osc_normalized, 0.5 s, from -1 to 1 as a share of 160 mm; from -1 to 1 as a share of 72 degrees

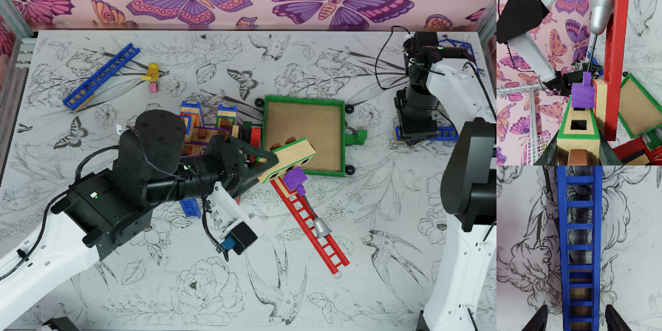R 452 -349 29, 1 -18 -98, -100 -1 -1, 54. L 254 -22 290, 29 -88 -37, -14 34 -93, 31. Camera 3 2 866, 40 0 -92, 0 -100 0

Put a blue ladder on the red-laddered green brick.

[-0.001, 0.001, 0.000, 0.000, -0.002, 0.000, -0.19, 0.000, 0.000, 0.000, 0.000, 0.000, 0.000, 1.00]
